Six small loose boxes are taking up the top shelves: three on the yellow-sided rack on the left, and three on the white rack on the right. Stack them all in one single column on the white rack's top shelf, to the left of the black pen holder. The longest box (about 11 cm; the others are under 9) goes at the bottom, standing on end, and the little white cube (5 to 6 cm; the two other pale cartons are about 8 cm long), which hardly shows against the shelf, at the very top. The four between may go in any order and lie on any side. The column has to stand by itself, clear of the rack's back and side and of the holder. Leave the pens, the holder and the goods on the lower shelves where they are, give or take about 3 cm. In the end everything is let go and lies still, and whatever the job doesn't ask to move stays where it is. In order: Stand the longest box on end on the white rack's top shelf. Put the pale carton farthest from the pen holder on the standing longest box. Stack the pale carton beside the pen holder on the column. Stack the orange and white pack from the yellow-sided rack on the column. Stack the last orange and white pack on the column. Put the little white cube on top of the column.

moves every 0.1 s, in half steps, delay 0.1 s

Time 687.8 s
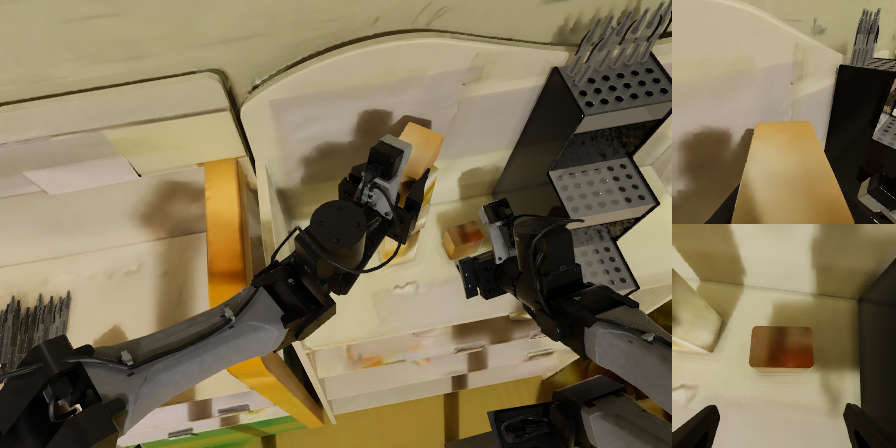C562 R558674332479572566595499532091 L523621340553503584584501446050

R502504498 L498492504504498496490
R502504496 L498492504504498496490
R502504496 L498494504504498496490
R502504496 L498494504
R502502496 L500496502
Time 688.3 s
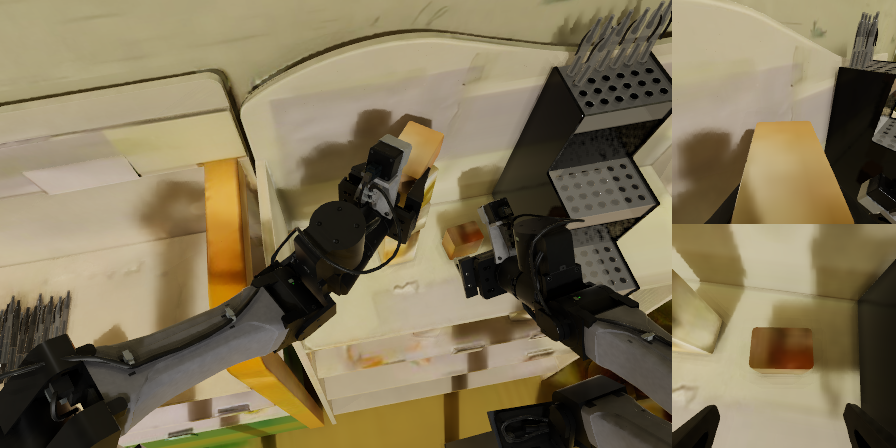C562 R558675332479572566595499532091 L523620340553502584584501446050

R502502496 L498496502
L498496502
R502502498 L498496502
R502502498 L498496502
R502502498 L498496502
R502502498 L498496502
hold
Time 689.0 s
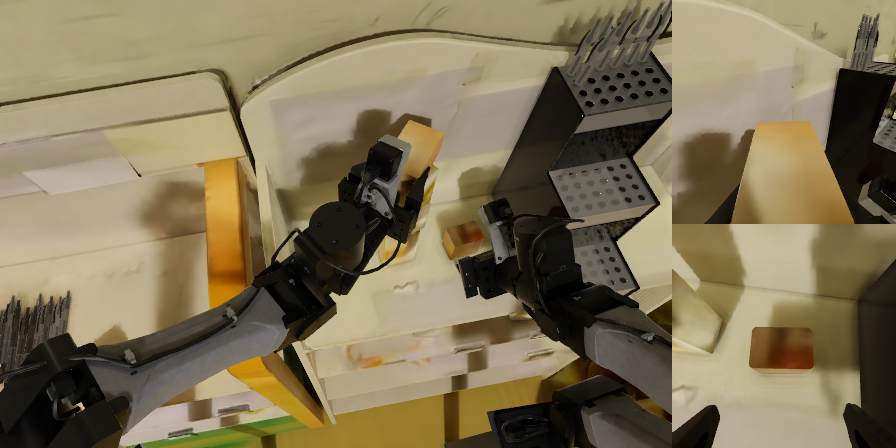C562 R558675332479572566595499532091 L522620340553501585585501447050

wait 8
R497512508
R492520519500502500500
R486530539
R478526558510506503500
R474518570515506506500
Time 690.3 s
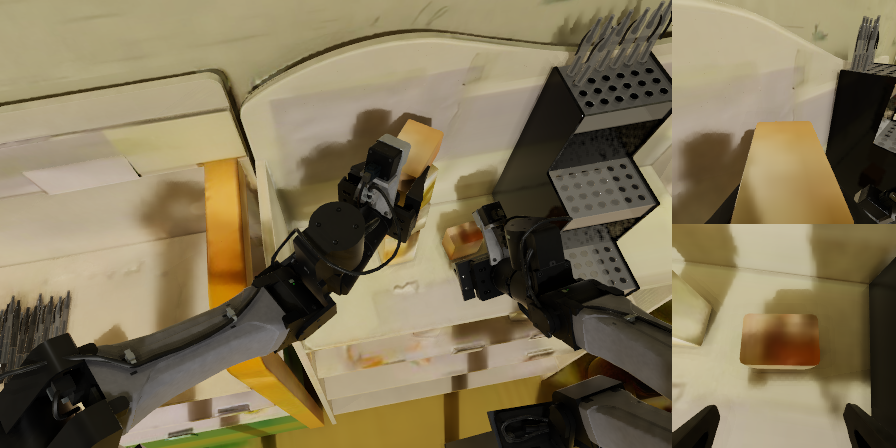C562 R558683333481578560595499532091 L522620340553501585585501447050

R474508578521504508500
R474492578525504509500
R472482577527504511500
R474470572527504511500 L502504500
R477468562523504509500 L500510500
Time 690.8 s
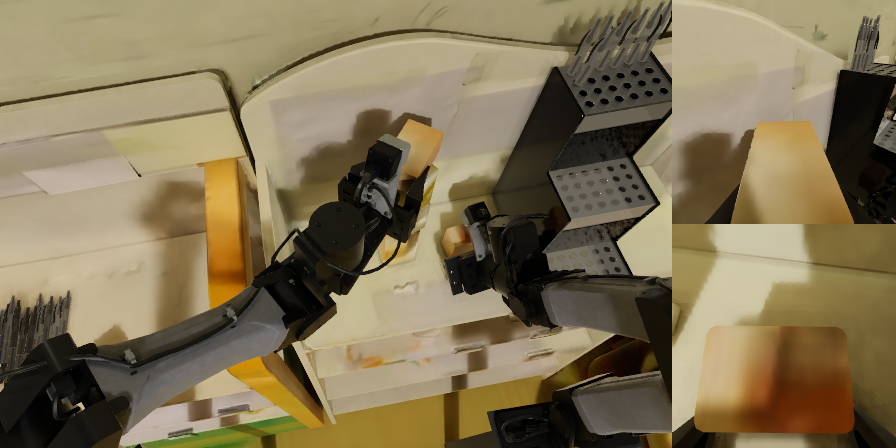C562 R555692339481577561595499531091 L522620340553501585585501447050

R483468546519504508500 L500510502
R486472535513504505500 L500508500
R489478525510504505460 L500506500500500500540
R492482521508504503460 L500506500500500500540
R492484521508504503460 L500508500500500502530
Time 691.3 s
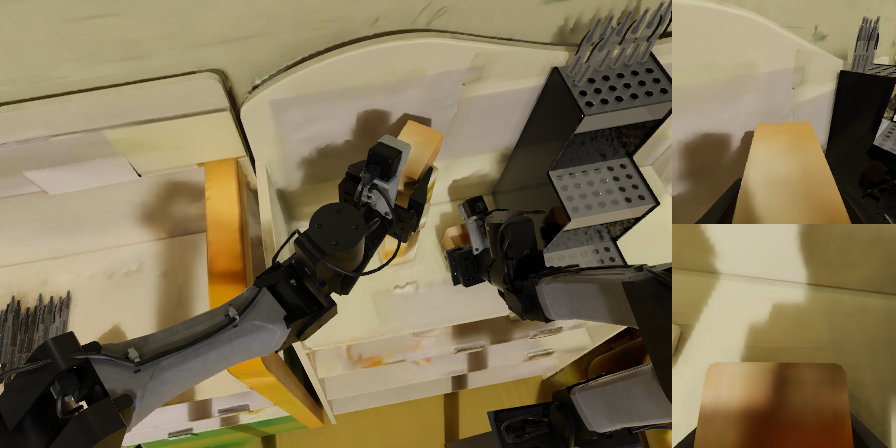C562 R555691342480575563595499531057 L523619340553499585585500447087

R492484521508504503476 L500512500
R492484521508504503477 L500516500
R492484521508504503478 L500516500
R492484521508504503478 L500516500
R492484519508504503490 L500516500
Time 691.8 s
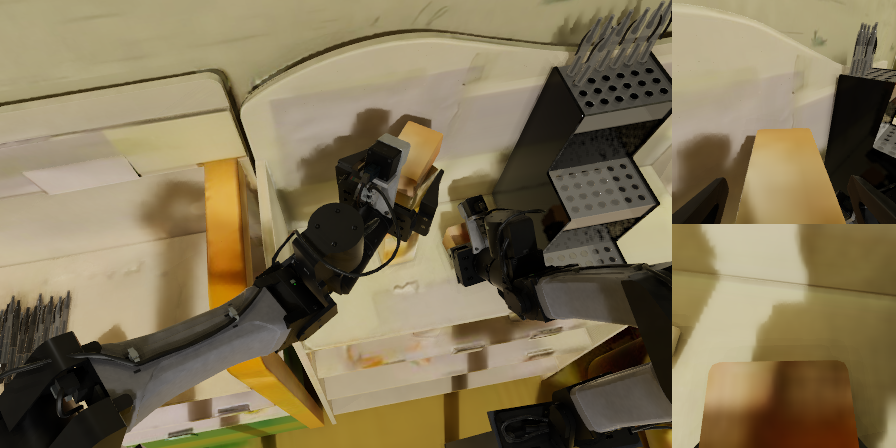C562 R554691342481575563595499531055 L523619340553498585585500447088

R494484515508502503490 L500516500
R495486512506502503490 L500516500
R497488510506502503490 L500516500
R497488510506502503490 L500514500
R497488510 L500512500
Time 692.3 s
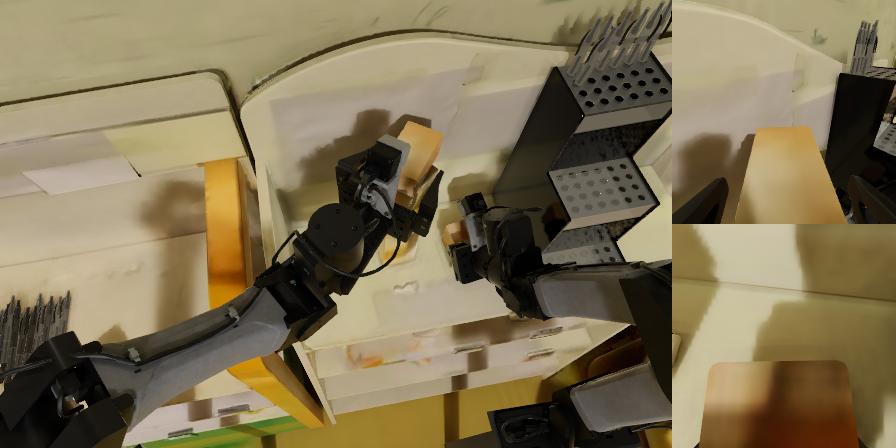C562 R554690343481574564595499530055 L523620340553499585585501447088

R497490510 L500508500
R497490510 L500510500
R497490508 L500508500
R497492506 L500508500
R497492506 L500508500
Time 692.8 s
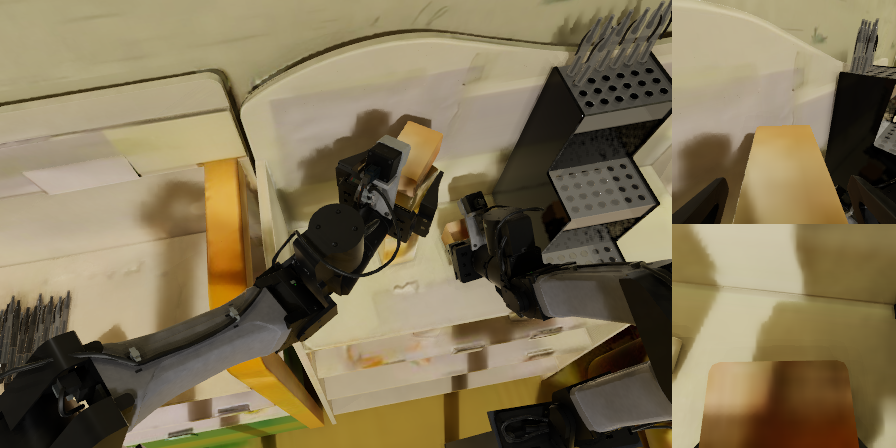C562 R554689344481574565596499529055 L523620340553499585585501447088

R497492506 L500508498
R497494506 L500508498
R497492506 L500508500
R497494506 L500508500
R497494506 L500508500
R497494506 L500508500
R497494506 L500508500
R497494506 L500508500
R498494504 L500508500
R498496504 L500508500
R498496502 L500508500
L500506500
L498504500
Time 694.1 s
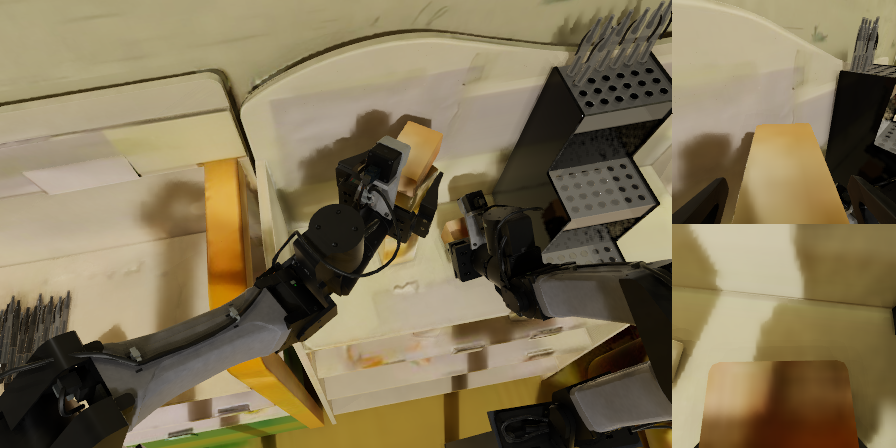C562 R554689344481573566596499529055 L523620340553500585585501447088

hold
hold
hold
hold
hold
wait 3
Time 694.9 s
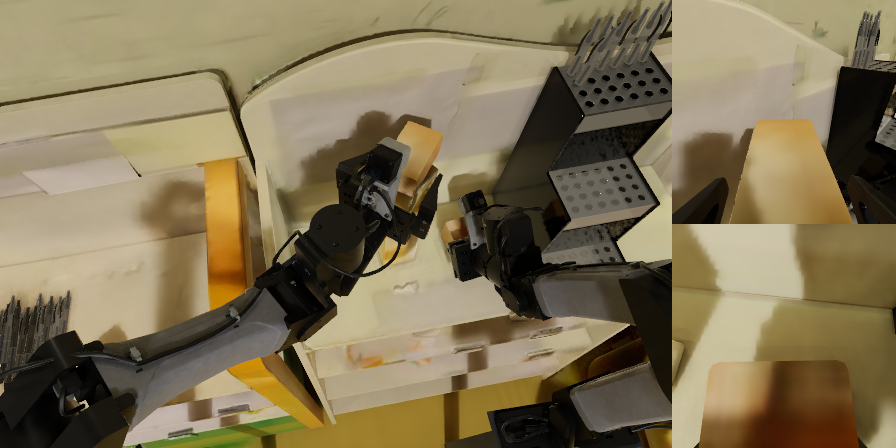C562 R554689344481573566596499529055 L522621340553501585585501447088

R500488500 L491490487
R500476498 L483484472
R503458492 L469470450
R506444483496502500490 L457442429
R511442457496508498490 L438422423503496494500
R515450433494512497490 L423426427496490498500
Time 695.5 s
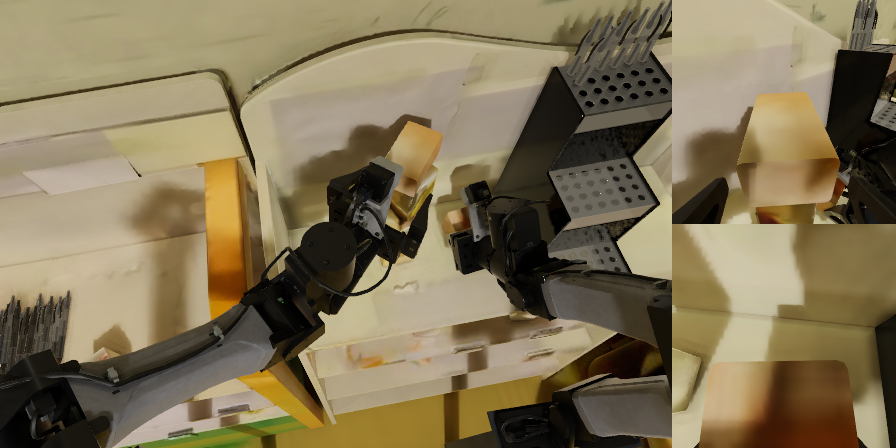C562 R553678345480568570596500528055 L517622332553505585585503447088

R522452408492516495490 L398452439485484504500
R532458393489520493490 L383482447475478511500
R536458389483518490490 L368508452466474516500
R539456396479516486490 L362522455460470518500
R537432415478508484490 L354534456454468519500
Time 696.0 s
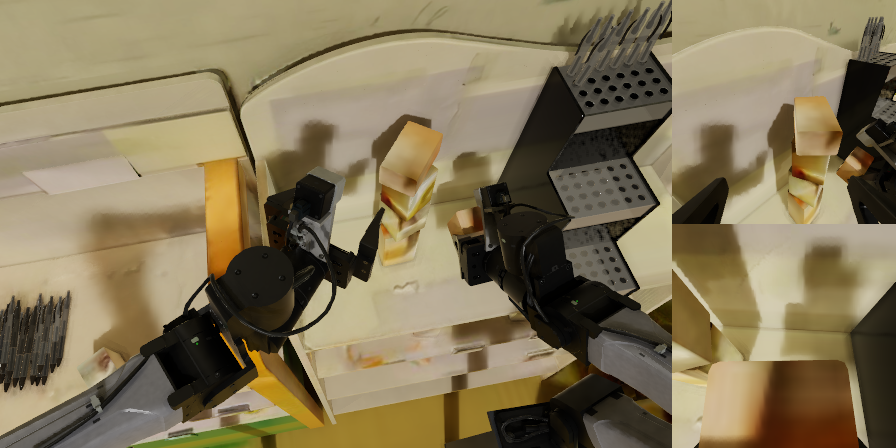C562 R551660333480562576597501524055 L500613321545514588589503454088

R531406431480502484490 L348538458452464519500
R528394447479494486490 L344530453452462517500
R523396452480486484490 L343514449455462511500
R514400461478478484490 L333508442453456507500
R503404470476470483490 L330512436451454503500
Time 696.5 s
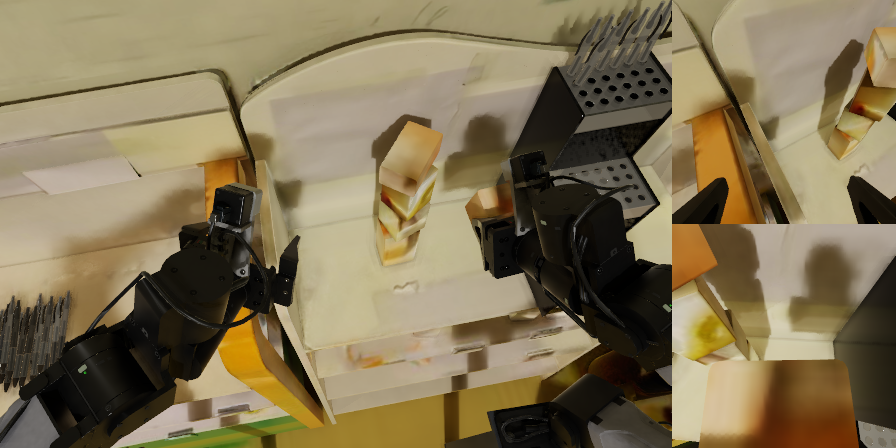C562 R552627326478562576596501527055 L468619313519546587597506476088

R490410481474466483490 L337522428448454500500
R477420486473460485490 L345534421446454498500
R461434492473456485490 L364544417445456492500
R452444497473456485490 L378550415445456488500
R437458505475456487490 L392556414448458482500
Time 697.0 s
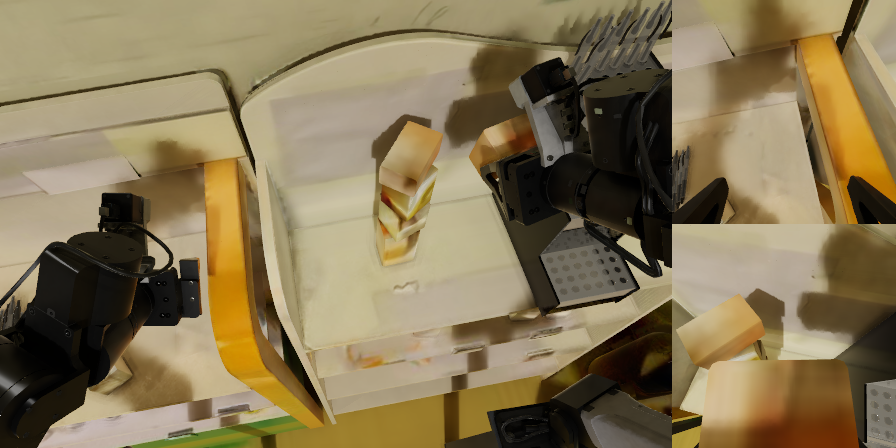C562 R546601330468566568590499543055 L436627302489572569599508508088

R428472512477458488490 L406558416452458479500
R426498516475460485490 L420564421454460475500
R422512516477462486490 L432574424454462475500
R430530513477466486490 L441590429453464473500
R439542510479470488490 L449602432453466471500
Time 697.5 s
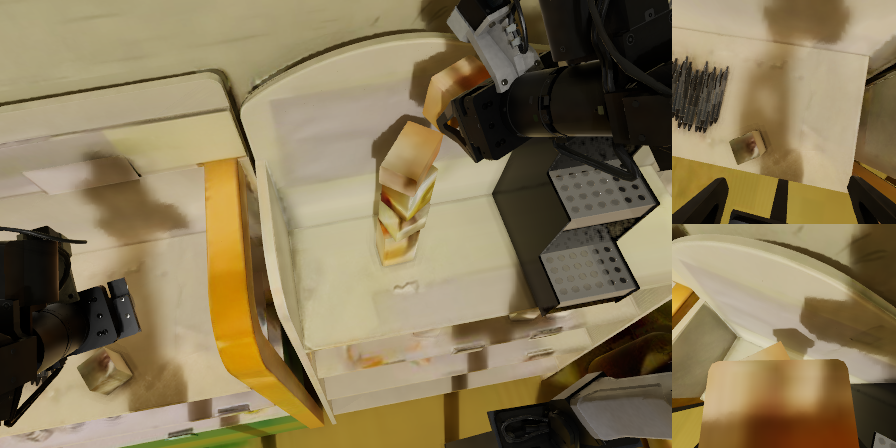C562 R533593339460571558581499558055 L416638291478588543592504539088

R455548505485476490490 L456598439459470467500
R465546504490480495490 L462592446465472468500
R474534501496484498490 L470582459473476471500
R475530507500488502490 L475578469479480474500
R479522504500488502490 L477566491490486481500
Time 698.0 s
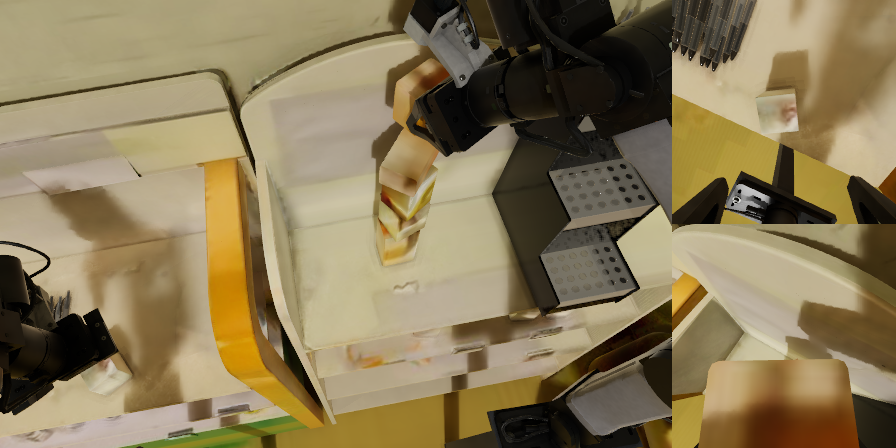C562 R526598343458575551576499565055 L405657279487599510580504560088

R486516501500490502490 L475558505499488488500
R488508495500490502490 L480542520509494495500
R491510493500490500490 L481532528512496497500
R493512491498490500490 L489516525512498499500
R493514489498490500490 L496508518508500497500
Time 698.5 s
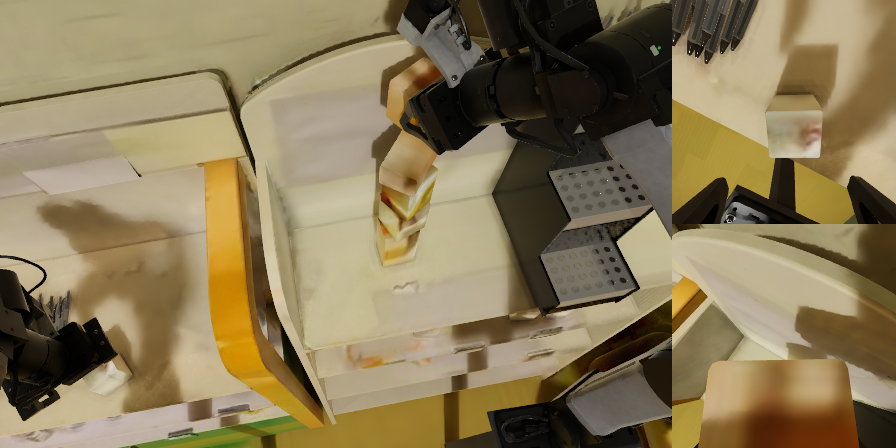C562 R524599344456573552576499565055 L400668279491599506575503566088

R495514489496492500490 L503502508506500497500
R495514489496492500490 L506500505505500494500
R495510487496492500490 L508500501503498494500
R495510487496492500490 L508500501503498494500
R495510487498492500490 L508500499503498494500
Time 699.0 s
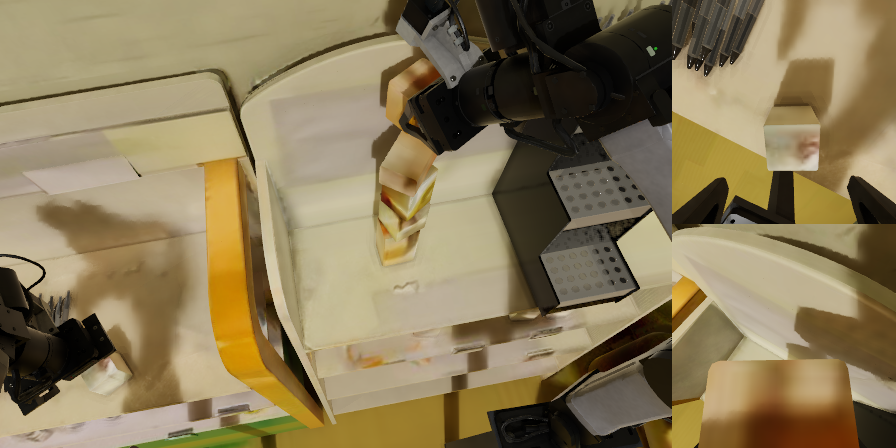C562 R524599344456573552576499565055 L399669280489599509576503565088

R495510487496492500490 L508500499503498494500
R495510487496492500490 L508500499503498494500
R495510487496492500490 L508500499503498494500
R497510488496492500490 L508500499503498494500
R495510487496492500490 L508500499503498494500
R497510490498492500490 L506500499
R497510490498492500490 L504498498
R497510490498494500490
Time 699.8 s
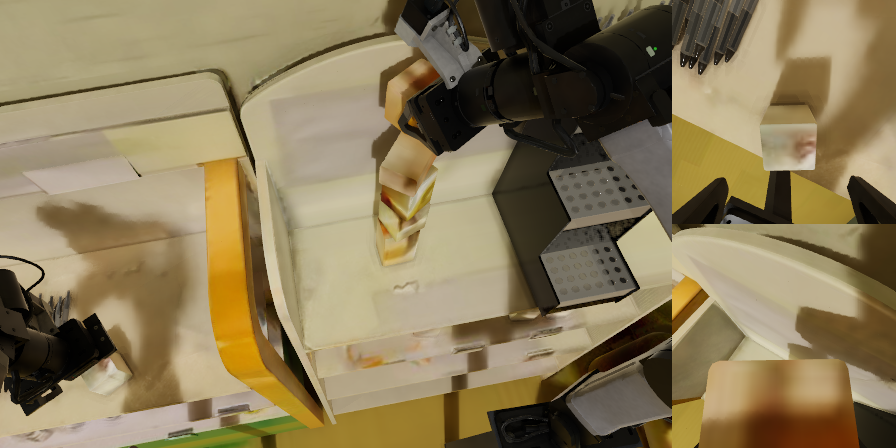C562 R524600344456574551575499566055 L399669280491599510575500566088

R499506490498494500490
R499506490498494500490
R499504490498494500490
R499504490498494500490
R499504490498494500490
R499504490498494500490
R499504490498494500490
R501504492
R501504492
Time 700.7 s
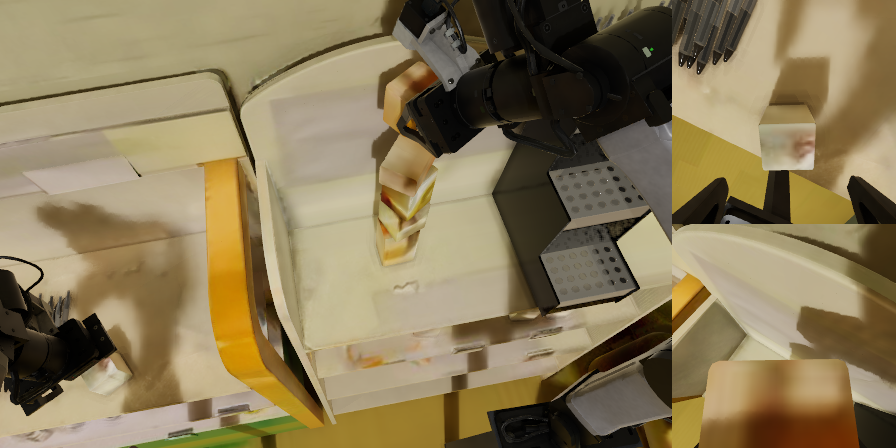C562 R523600344455574550574499567055 L399669281492599510575500566088

R503506494
R505506494
R505504494
R504502496
R504500496
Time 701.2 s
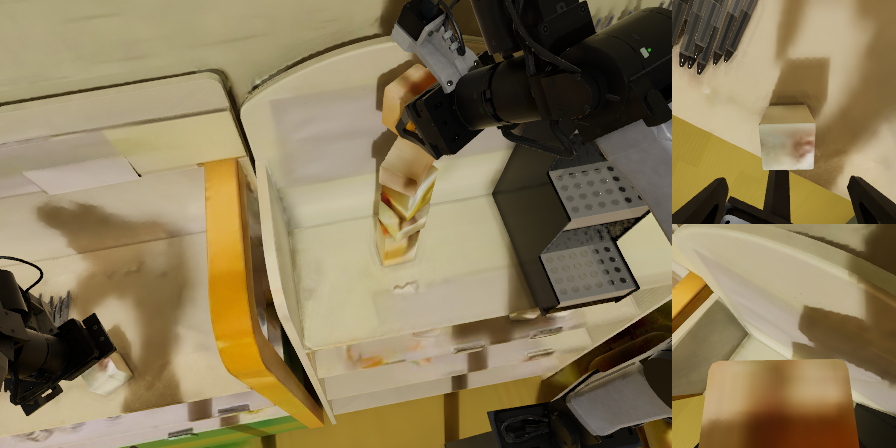C562 R523600344454574549573499568055 L399669281492599510575499566088

R504500496
R507510495
R507520493
R509530489
R509526489
R507514495
R504508502508500505490
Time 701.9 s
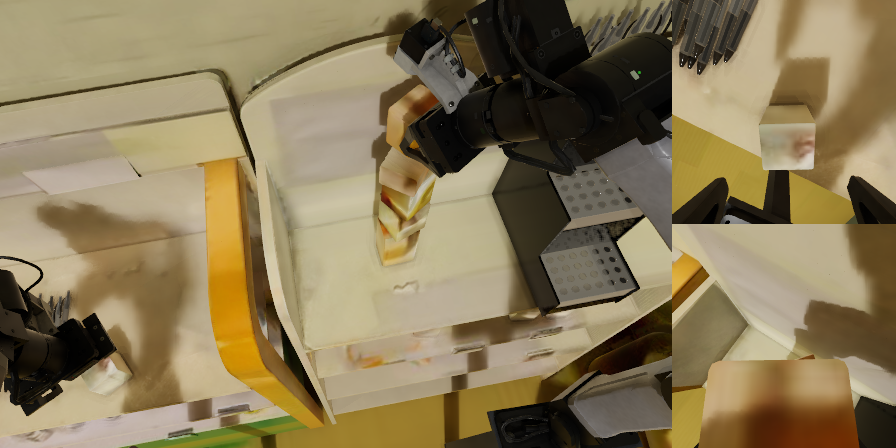C562 R525606341456576547573500568055 L399669281492599510575499566088

R499508506508500505490
R499514506
R499508506
R499506508
R499506506
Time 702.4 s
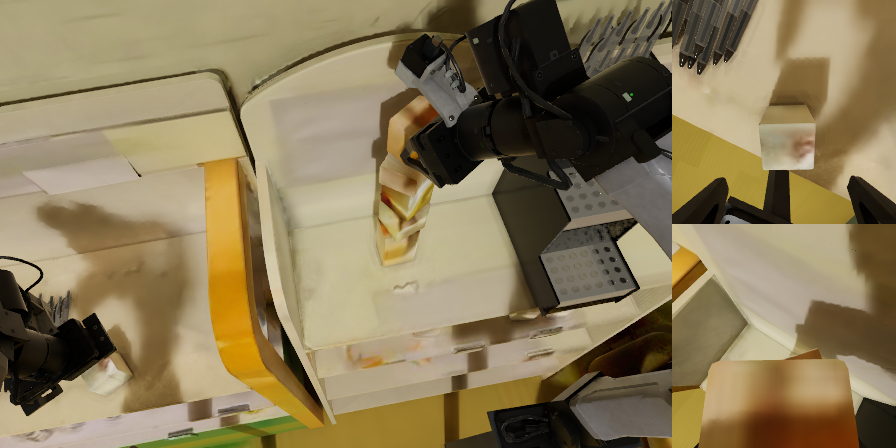C562 R525610340455575548573500569055 L399669281492599510575499566088

R500508504
R502506504
R501504506
R502502504
hold
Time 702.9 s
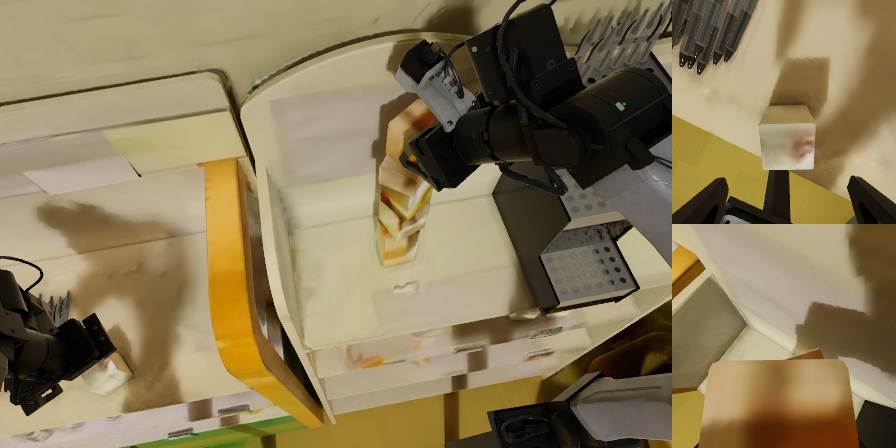C562 R524611340454575549572499569055 L399669281492599510575499566088

hold
hold
hold
hold
hold
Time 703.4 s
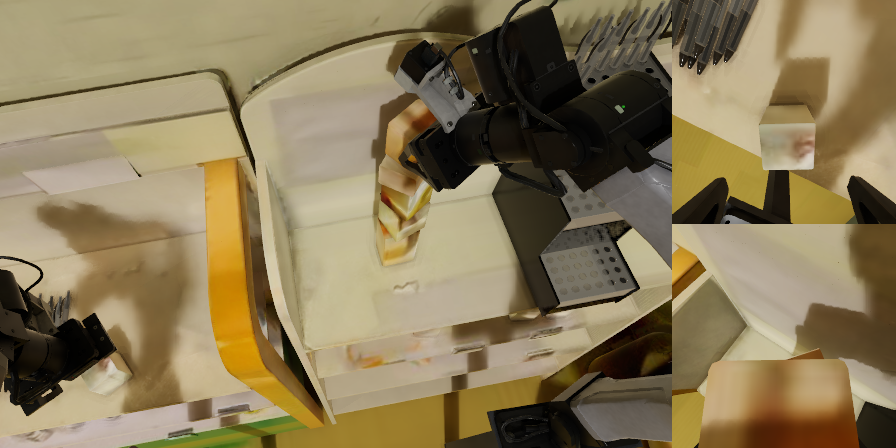C562 R524611340454574549572499569055 L399669281492599510575499566089

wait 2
L498514502
L498528504
L497552506500496500500
L497572508500494500500
L493578513502494502500
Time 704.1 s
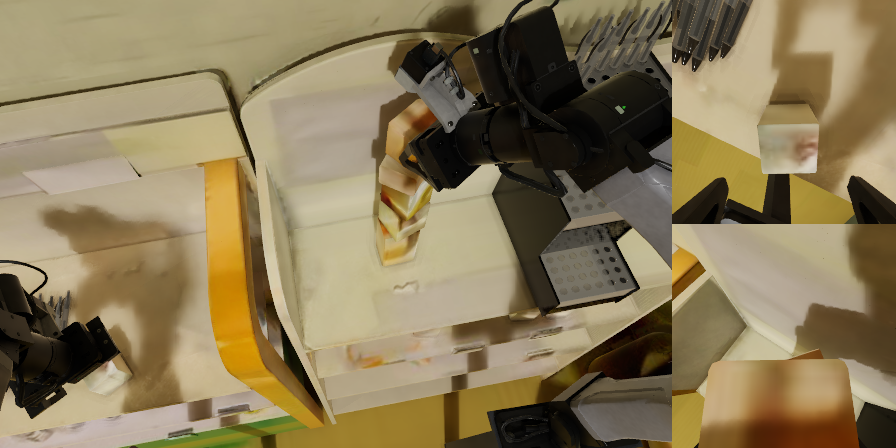C562 R524611341454574549573499569055 L400672280492599509575500566089

L488574521504496502500
L485562525506498505500
L485554527508498505500
L488542523506498505500
L490534517504498504500
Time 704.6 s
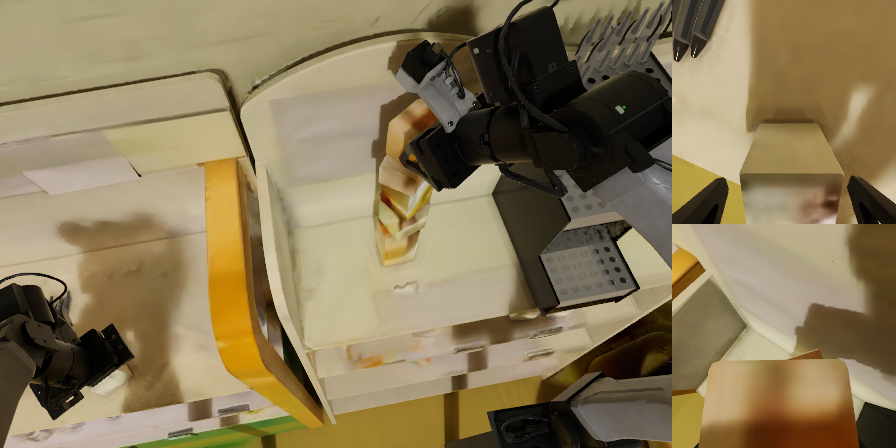C562 R524611341454574549573499569055 L399684281492599509574499568089

L495524512502500502494
L500520504500500500494
R500500500498500498538 L504518498498500500460
R500500500498500500538 L507520495496500498460
R500500500500500500528 L507518495496500498460
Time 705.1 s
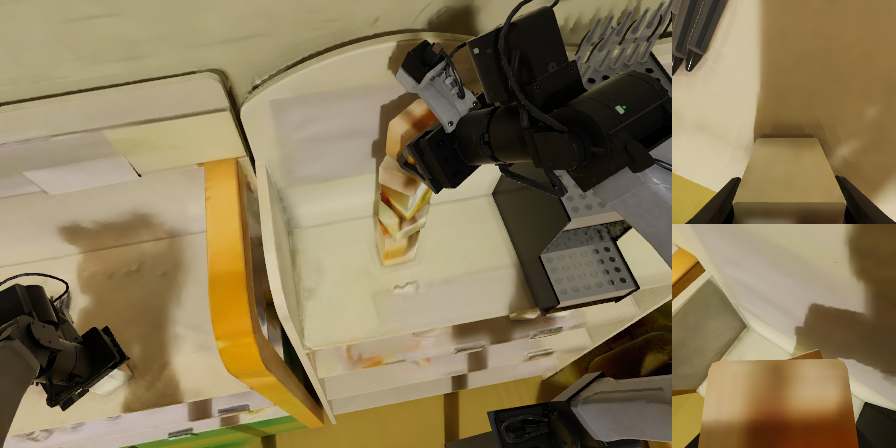C562 R524611341454574549573499569091 L398685282491599511573499568050

L504518496496500498475
L505518494496500498476
L505518494496500500476
L504518496
L504518496
L504518496
L506518497
L506518497
L504516496
R507486493 L505500494
R514472485498500498500 L505484492496498498490
R523448472 L512454497498502500490
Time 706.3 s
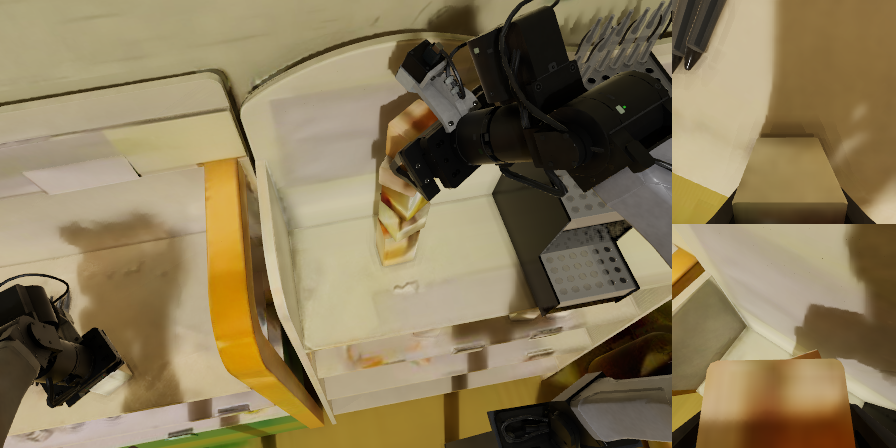C562 R525611340454574549573499569091 L398685282491599511573499568049

R534426461 L518424502500506502490
R541430456498502500500 L532390520511518509490
R544446450496502500500 L545374529516526516490
R540474450498502502500 L563368531520534518490
R535484453503502506500 L567368531522536520490
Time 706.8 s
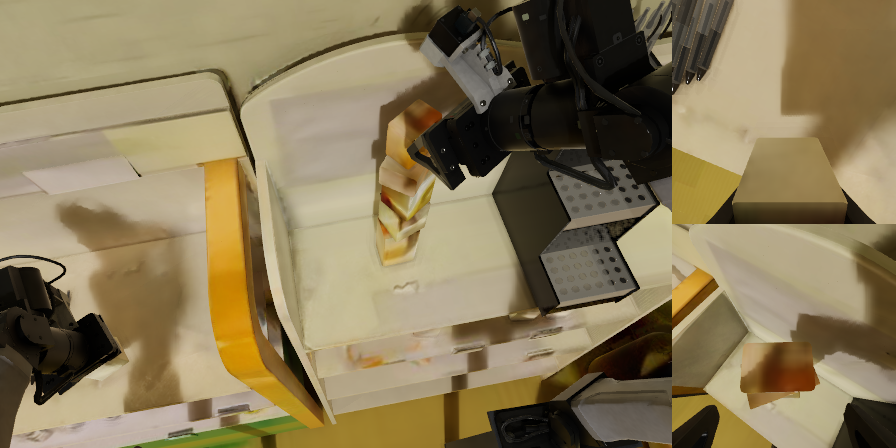C562 R529598336452570553573498568091 L404669287488597521581497559049

R531494457511504513500 L567368533526536521490
R526502467516506518500 L565370535530536523490
R519504476525508527500 L566370541534534522490
R516498484535510534500 L566370545538534520490
R516494486540512538500 L569370552542534519490
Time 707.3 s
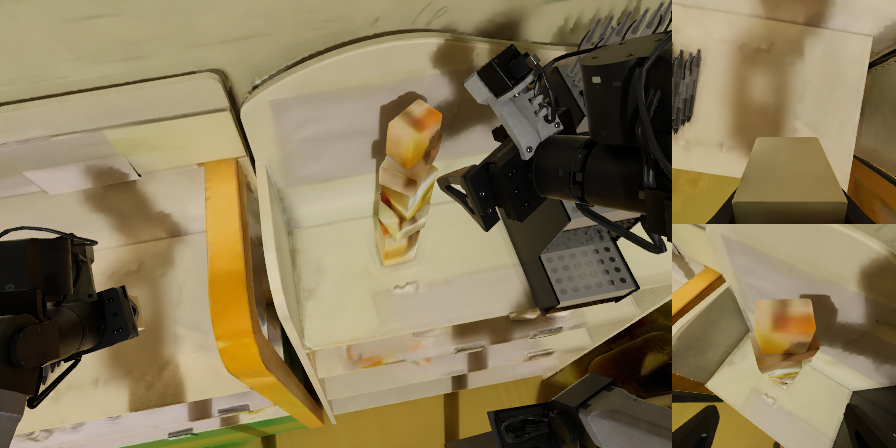C562 R537600325449561560575497566091 L421645295489589543595497530049

R513482487544512541500 L570370556547534515490
R513476493544512541500 L578368561551534511490
R512474497540512538500 L583364567555532508490
R512480501533512534500 L594358576560534504490
R514484501527512529500 L602356585562534501490
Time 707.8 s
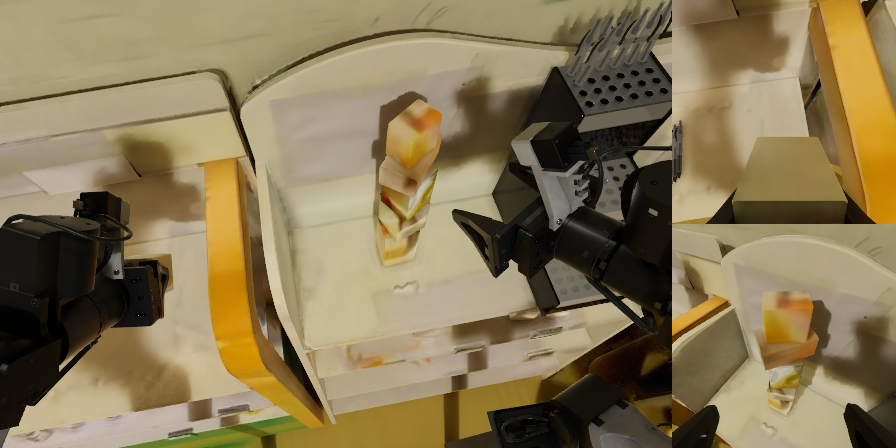C562 R541604318441532574578498563091 L441623304502575567600499498049

R512490503520510522500 L609358588565534497490
R512492505514510516500 L615356589567536493490
R509488509509510511500 L625352588570536487490
R505492513503508508500 L632346586570536483490
R505492513501508506500 L642344582571536479490
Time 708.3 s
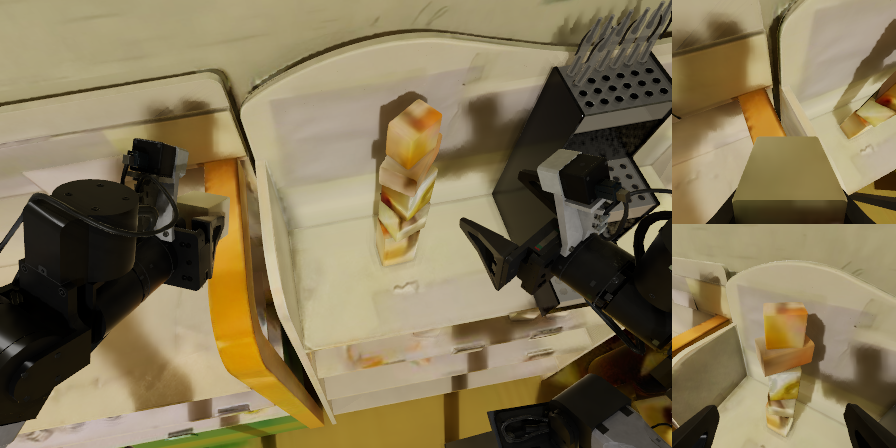C562 R543604316440519578579498561091 L463608317524554581596499472049

R503494510499506506500 L647342578571538473490
R503494510499506506500 L653344571570540469490
R503496510499506506500 L656342567570542465490
R503496510500506504500 L659344559569542461490
R503498510498506504500 L657346553569542459490
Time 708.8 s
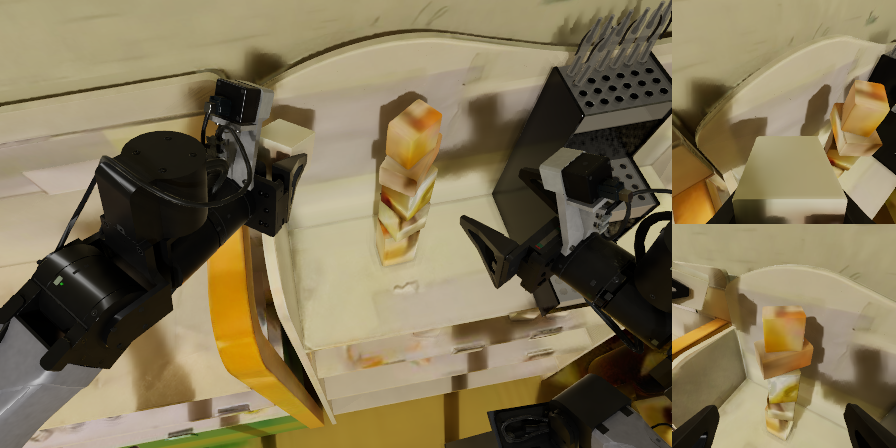C562 R543603316440518578579498561091 L490596331547529583587499451049

R503496510498506504500 L646356544565540459490
R503496510498506504500 L637364535563538458490
R503496510498506504500 L618378525559532460490
R503496510498506504500 L603390515554530462490
R503496510498506504500 L580408505548524465490
